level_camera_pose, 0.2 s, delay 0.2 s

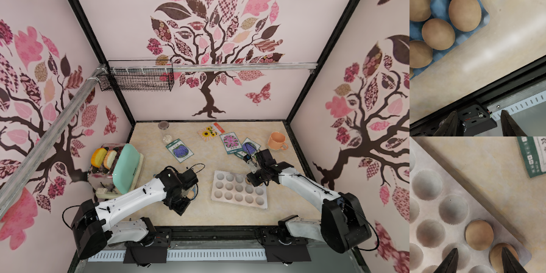R 242 806 390, -19 93 33, 82 -3 57, 49. L -124 771 229, 0 100 -5, 85 -3 -53, 50. Camera 888, -1 77 64, 100 1 0
R560702348481593533582497557049 L469693307500600495585497447050

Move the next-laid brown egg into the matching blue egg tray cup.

R560701348480592534582497557049 L468692301497600498580501440049
